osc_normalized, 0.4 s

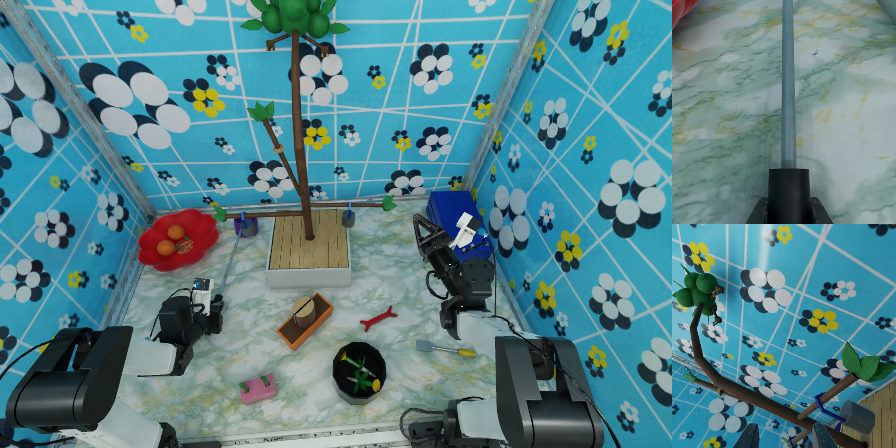R 398 -266 289, 90 37 24, 34 -24 -91, 29. L 359 271 24, 80 -16 -58, -20 -98 0, 20. Camera -65 -43 839, 65 -4 -76, -7 -100 -1

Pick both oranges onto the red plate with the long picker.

[0.000, 0.000, 0.000, 0.000, 0.000, 0.000, 0.36, 0.000, -0.006, 0.006, 0.004, -0.005, 0.003, 1.00]
